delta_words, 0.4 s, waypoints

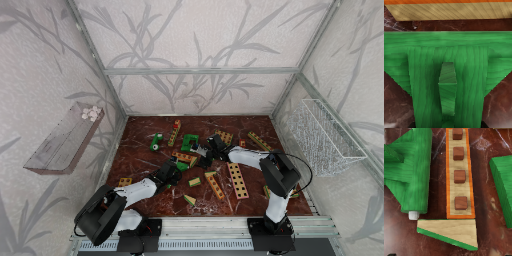R 31 815 447, -65 73 21, 30 -1 95, 84. L -112 859 373, 18 80 57, 96 -1 -30, 43. Camera 886, -1 77 64, 100 1 0

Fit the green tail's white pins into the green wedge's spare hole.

R left 3 down 9 near 2 tipnear 1 ccw 1 tipleft 1 close 1 L away 17 tipaway 4 ccw 2 close 43
